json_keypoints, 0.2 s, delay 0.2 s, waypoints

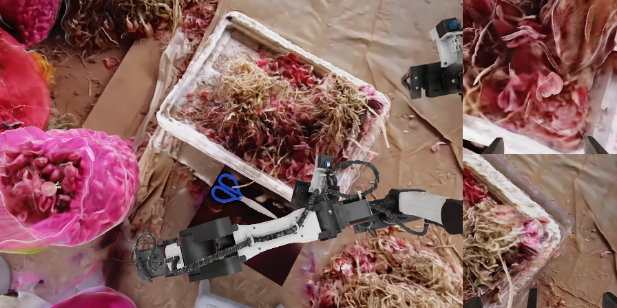R 275 -353 647, 46 0 -89, -1 -100 0, 94. L 110 -89 452, 55 -18 -81, -34 -94 -2, 63. Camera 16 151 1391, 23 -5 -97, -20 -98 1
{"right": {"points": [219.6, -352.3, 753.9, 275.5, -295.9, 647.5, 274.5, -409.9, 647.5]}, "left": {"points": [44.1, -67.1, 549.8, 96.4, -127.6, 451.3, 124.4, -50.0, 453.0]}}

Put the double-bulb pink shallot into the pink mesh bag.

{"right": {"points": [219.6, -352.3, 754.0, 275.5, -295.8, 647.6, 274.5, -409.8, 647.6]}, "left": {"points": [39.6, -77.0, 547.3, 97.0, -138.6, 452.2, 127.0, -60.8, 456.5]}}
